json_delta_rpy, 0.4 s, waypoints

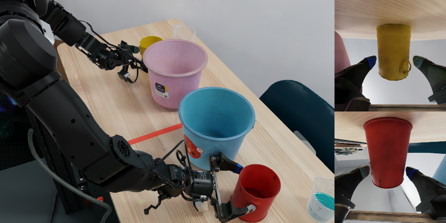R 396 -328 84, 91 -34 -26, 35 93 3, 93. L 383 324 68, 86 35 -37, -38 93 -1, 93. Camera 54 -620 746, 29 65 -70, 92 -40 0

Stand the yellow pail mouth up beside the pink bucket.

{"right": {"position": {"x": -49.3, "y": 19.6, "z": 13.5}, "rotation": {"roll": 0.1, "pitch": 0.3, "yaw": 0.3}, "grip": 1.00}, "left": {"position": {"x": -47.6, "y": -21.5, "z": 14.1}, "rotation": {"roll": -1.5, "pitch": -0.3, "yaw": -1.3}}}
